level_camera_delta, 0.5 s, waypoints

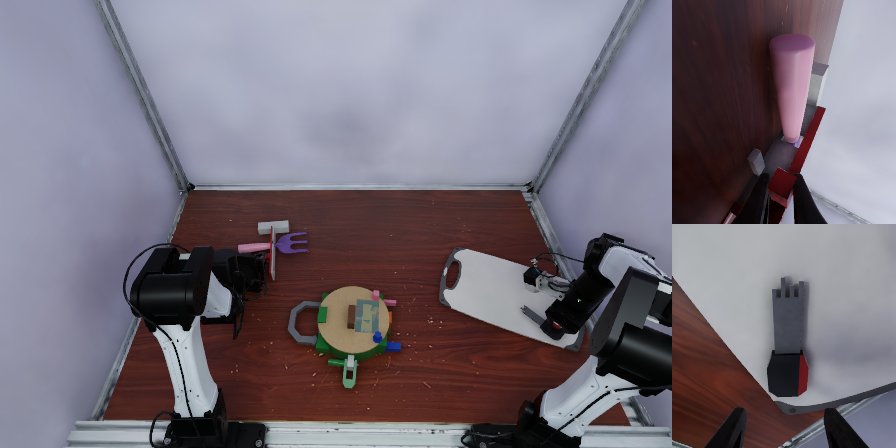R 499 800 394, 1 100 0, 77 0 64, 52. L -216 828 599, 29 42 86, -4 -89 45, 18. Camera 862, -1 75 66, 100 2 0

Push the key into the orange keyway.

R501535504500500500500 L498497496501500500512
